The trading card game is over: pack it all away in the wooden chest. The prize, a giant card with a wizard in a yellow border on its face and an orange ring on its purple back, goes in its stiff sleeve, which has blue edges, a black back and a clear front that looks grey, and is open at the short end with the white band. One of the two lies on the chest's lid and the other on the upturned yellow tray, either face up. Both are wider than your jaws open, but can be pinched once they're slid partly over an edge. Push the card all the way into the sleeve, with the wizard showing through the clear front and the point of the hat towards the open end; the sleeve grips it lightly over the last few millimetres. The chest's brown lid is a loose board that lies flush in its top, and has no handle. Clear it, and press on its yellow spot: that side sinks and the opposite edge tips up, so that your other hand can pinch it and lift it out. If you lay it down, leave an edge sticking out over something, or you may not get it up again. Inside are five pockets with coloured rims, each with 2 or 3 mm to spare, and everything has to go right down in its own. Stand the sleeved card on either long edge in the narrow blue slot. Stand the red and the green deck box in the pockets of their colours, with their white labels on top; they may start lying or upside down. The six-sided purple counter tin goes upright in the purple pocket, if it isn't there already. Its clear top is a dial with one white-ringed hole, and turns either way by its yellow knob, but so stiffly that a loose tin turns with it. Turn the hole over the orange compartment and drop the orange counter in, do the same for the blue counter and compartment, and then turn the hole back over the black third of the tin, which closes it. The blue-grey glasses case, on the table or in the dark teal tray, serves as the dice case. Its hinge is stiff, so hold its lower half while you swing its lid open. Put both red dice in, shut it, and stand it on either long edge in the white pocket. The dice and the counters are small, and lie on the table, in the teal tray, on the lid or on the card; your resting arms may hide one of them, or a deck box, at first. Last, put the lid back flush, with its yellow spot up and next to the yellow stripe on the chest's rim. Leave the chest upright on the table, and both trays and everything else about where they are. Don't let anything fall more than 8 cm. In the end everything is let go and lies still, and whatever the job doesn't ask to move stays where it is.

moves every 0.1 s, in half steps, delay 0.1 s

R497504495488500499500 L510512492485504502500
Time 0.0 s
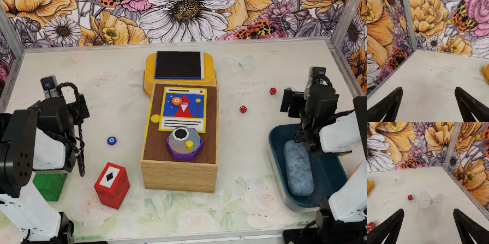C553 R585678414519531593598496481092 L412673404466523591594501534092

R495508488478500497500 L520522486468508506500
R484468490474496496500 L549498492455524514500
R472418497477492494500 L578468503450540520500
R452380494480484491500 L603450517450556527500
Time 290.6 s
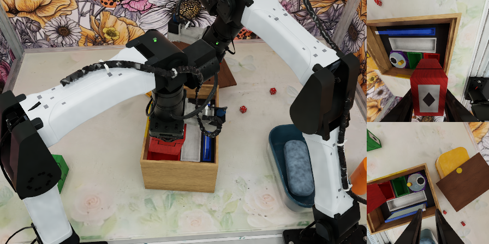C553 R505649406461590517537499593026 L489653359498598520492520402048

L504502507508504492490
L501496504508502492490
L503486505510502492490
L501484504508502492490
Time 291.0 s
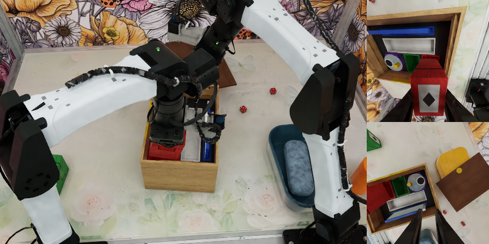C553 R505649406461590517537499593026 L489658359497598520491519402048

L499486504508502494490
L494488500507502496490
L496486499507502496490
L498482501507502496490
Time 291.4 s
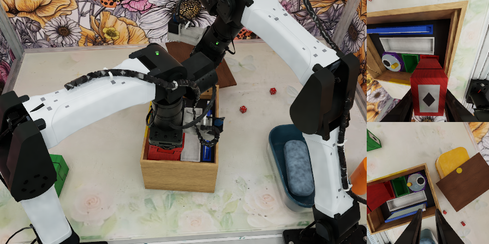C553 R505649406461590517537499593026 L488660358497598519491519402048

L500478506508502494490
L502476507508502494490
L503476505508502494490
L503476505508502494490
L503478505508502494490
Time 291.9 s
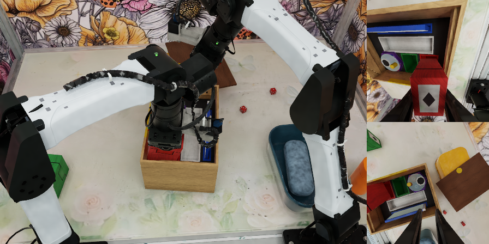C553 R505649406461590517537499593026 L488659358497598520491520402048

L503484505505502495490
L503492505
L505496505
L503496503
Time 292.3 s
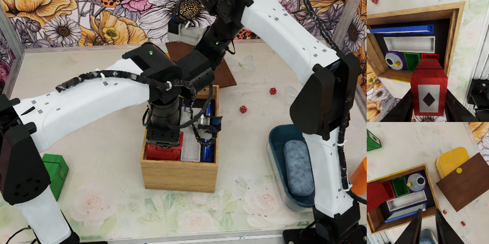C553 R505649406461590517537499593026 L488657358499598522491522403048

L503498503
L503498503
L503498503
L503498503
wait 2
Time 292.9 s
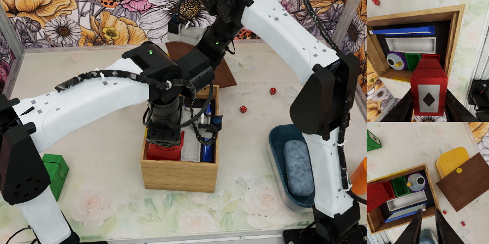C553 R505649406461590517537499593026 L488657359500597523491523403048

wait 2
L500506500
L500510500
L498516500
L496522499
L495528497499500504490
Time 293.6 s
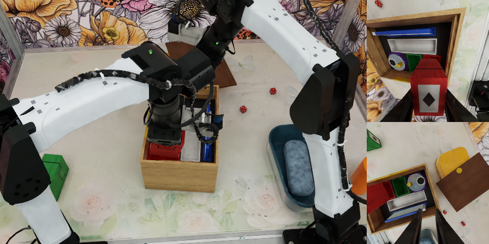C553 R505649406461590517537499593026 L489657359501597524491524403048

L493528494
L493526496
L492526498
L490528498
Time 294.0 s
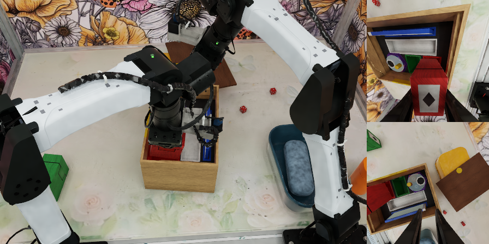C553 R505649406461590517537499593026 L489660359501597524491524403048

L491524496
L491522496501500502490
L493522494
L493518494
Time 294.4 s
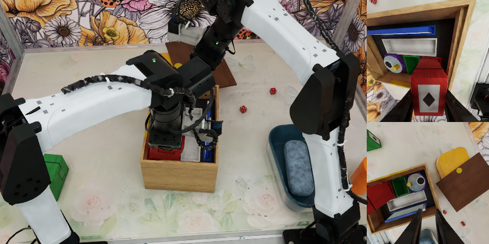C553 R505649406461590517537499593026 L489663359500597524490524403048

L493510496
L493508496
L493508496
L495508497
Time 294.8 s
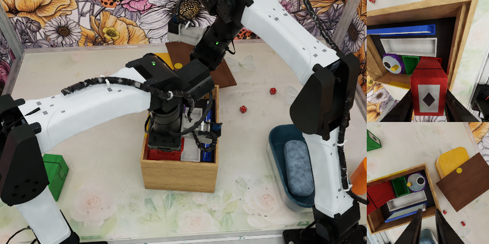C553 R505649406461590517537499593026 L488663359500597525490525404048

L495506497
L495506497
L497506497
L497506497
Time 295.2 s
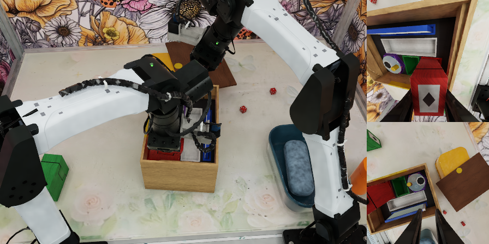C553 R505649406461590517537499593026 L488663359501597525490525404048

L497506497
L496506499
L496506499
L496506499
L497506497
L497506497
L497506497
L496504499
L496504499
L496504499
L497504497
L497504497
L497504497
L496504499
L497504497
L497504497
L500504492
L503504488
L508504485
L510504484
L513504481
L514504479494500499490
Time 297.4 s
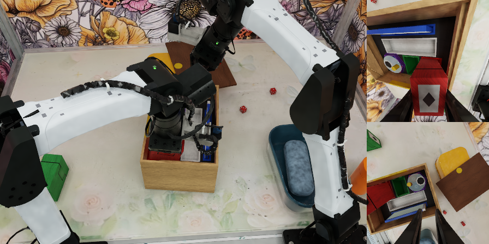C553 R505649406461590517537499593026 L489663359498596528490528404048

L514504477495500497490
L517504473493500496490
L516504475491500496490
L515502479489500493490
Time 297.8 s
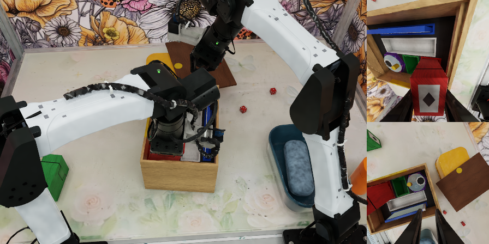C553 R505649406461590517537499593026 L489664358496595530490529405048

L515502481489502493490
L515502481489502493490
L515502481489502493490
L515502481489502493490
L515502481489502493490
L515502481489502493490
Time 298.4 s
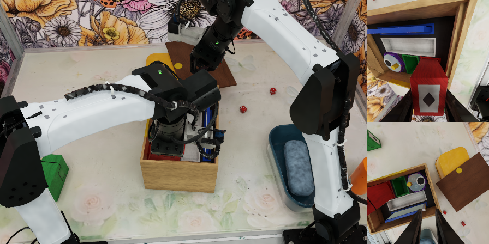C553 R505649406461590517537499593026 L489664358496595530491529405048

L515502483489502493490
L515502483489504493490
L516500485492504492490
L518496484492504490490
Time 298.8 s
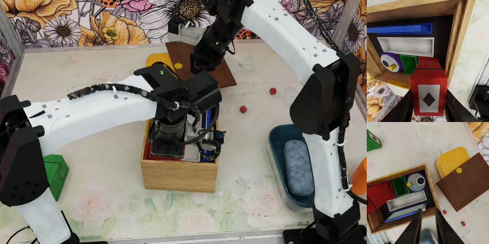C553 R505649406461590517537499593026 L489664357495596528491527404048

L521498483489506487490
L522498479485508484490
L521500483478508480490
L521502483471510474490
L518502486468510471490
L518502486468512471490
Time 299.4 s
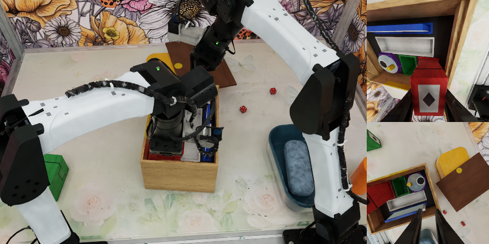C553 R505649406461590517537499593026 L488665358499598522492522403048

L518502486468510471490
L518500486468510469490
L519498482473508475490
L519496482477506476490
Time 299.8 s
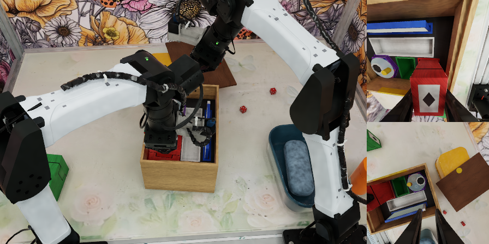C553 R505649406461590517537499593026 L487666360507599512492512401048

L518494484479506478490
L516494485479504478490
L515494489483504479490
L515492491488504483490
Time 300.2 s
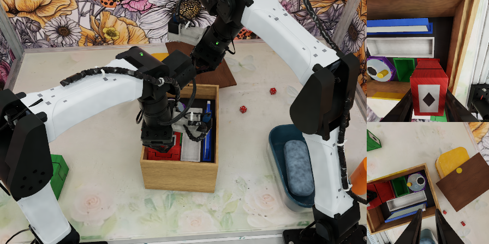C553 R505649406461590517537499593026 L486667361510599506493507400048

L515490491490502483490
L514494495493502486490
L511496499495502486490
L510498500497502489490
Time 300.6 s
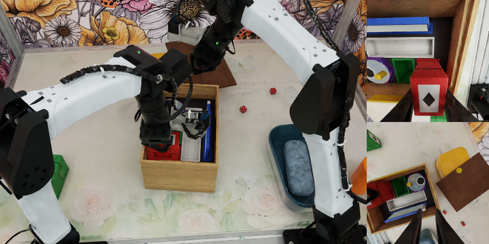C553 R505649406461590517537499593026 L486668361512599504492504400048

L508500502497502489490
L505504505499502489490
L504504507499502489490
L504504509500502490490
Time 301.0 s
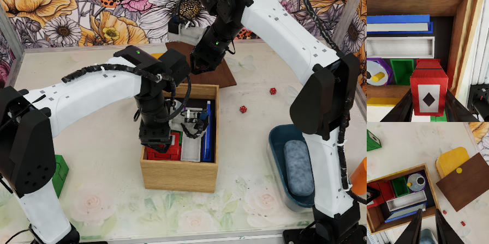C553 R505649406461590517537499593026 L486670362513599501492502400048

L505504514502500490490
L503506513504500491490
L503500513506500491490
L503502513506500491490
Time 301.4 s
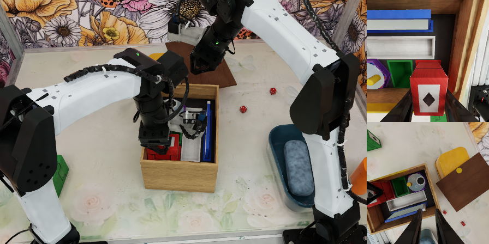C553 R505649406461590517537499593026 L485672362514599500493501400048

L505502514508500494490
L505504514508500494490
L504506516508500494490
L506508516508500494490
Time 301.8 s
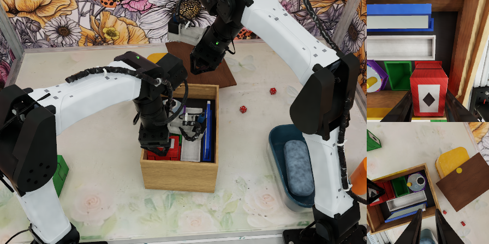C553 R505649406461590517537499593026 L485674362515599499492501400048

L504508516508500494490
L505508514508500494490
L505508514508500494490
L505508514508500494490
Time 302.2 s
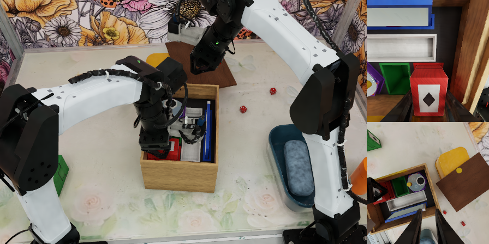C553 R505649406461590517537499593026 L485676362515599499492500400048

L503508513508500494490
L505504514508500494490
L501504511505500495490
L500504508
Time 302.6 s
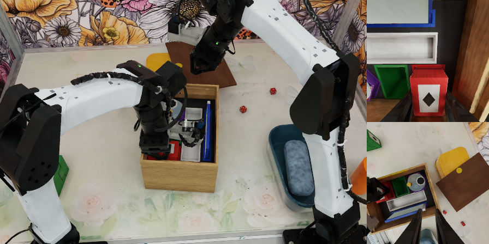C553 R505649406461590517537499593026 L485679362515599499492500400048

L499504506505500497490
L499502506
L499498506
L499498506
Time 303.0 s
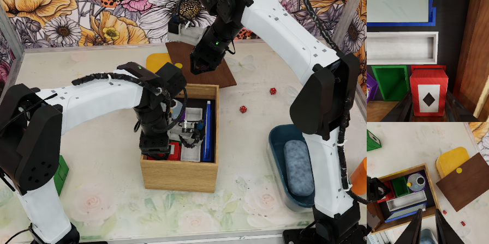C553 R505649406461590517537499593026 L485680362515599499492501400048

L499498506
L499498506
L499498506
L499498506
L499498506
L499498506504500499514
L499498506504500499510
L499498506504500499509
L498496510506500500500
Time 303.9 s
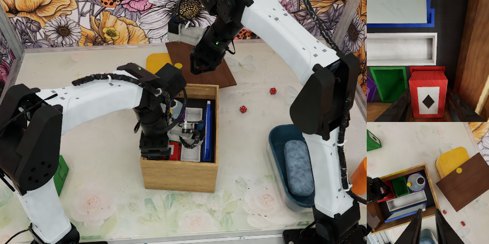C553 R505649406461590517537499593026 L486680362516599499492500400058

L496496509
L496494507
L494494507
L494494507
